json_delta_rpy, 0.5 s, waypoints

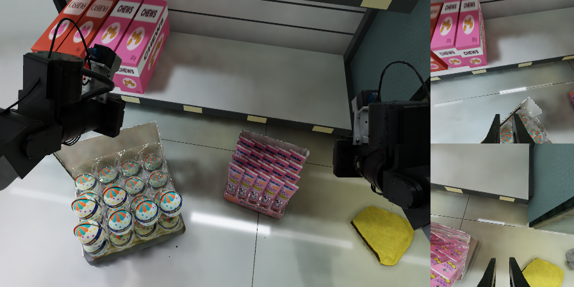R 310 -310 170, 69 -15 -71, -9 -99 13, 16. L 407 149 193, 76 -26 -60, -35 -93 -4, 16. Camera 9 -17 641, 56 -5 -83, -3 -100 4

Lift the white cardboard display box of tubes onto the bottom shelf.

{"right": {"position": {"x": -13.2, "y": 37.2, "z": -48.9}, "rotation": {"roll": 5.2, "pitch": -18.8, "yaw": -7.0}, "grip": 0.17}, "left": {"position": {"x": -36.6, "y": -180.4, "z": -57.0}, "rotation": {"roll": -9.9, "pitch": -10.8, "yaw": -9.9}}}
